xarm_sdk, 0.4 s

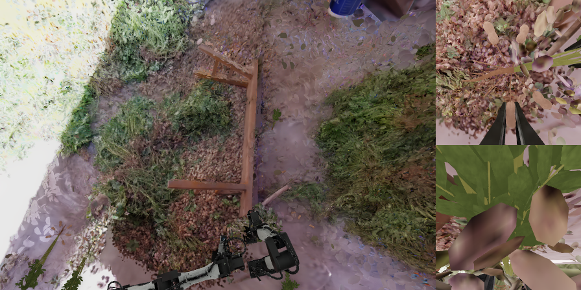R 174 -266 81, 2 42 -91, -100 3 0, 30. L 119 -125 131, 46 -2 -89, -23 -97 -10, 13. Camera 70 -101 1520, 44 -8 -89, -18 -98 0
right.set_servo_cartesian([173.5, -266.1, 80.6, -179.9, 25.0, -91.7])
right.set_gripper_position(269)
left.set_servo_cartesian([119.2, -124.6, 131.1, -173.3, -26.6, -16.6])
left.set_gripper_position(120)

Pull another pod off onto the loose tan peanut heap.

right.set_servo_cartesian([173.6, -265.6, 81.0, -179.8, 25.0, -91.8])
right.set_gripper_position(0)
left.set_servo_cartesian([102.5, -120.6, 129.8, -173.6, -26.2, -16.4])
left.set_gripper_position(88)
